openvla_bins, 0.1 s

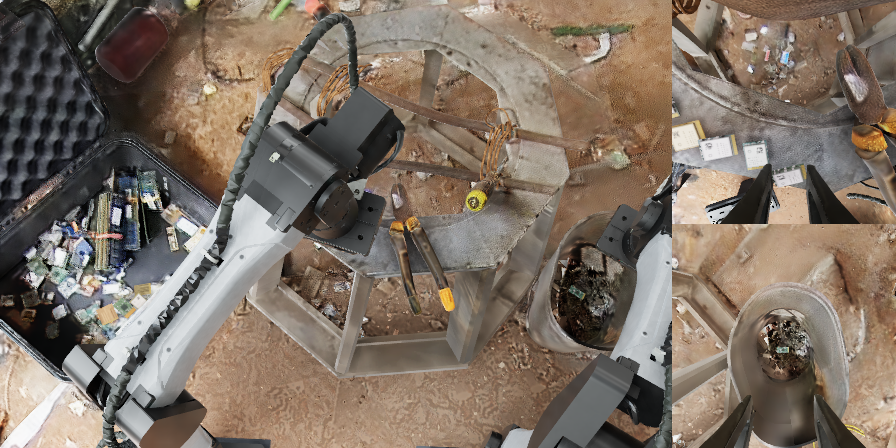R 405 34 917, 20 10 98, 83 51 -22, 45. L 10 5 777, 17 19 97, 93 30 -23, 26. Camera 1096, 0 -39 -92

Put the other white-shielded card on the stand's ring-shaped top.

128 128 128 128 128 128 124 128 127 127 129 129 128 67
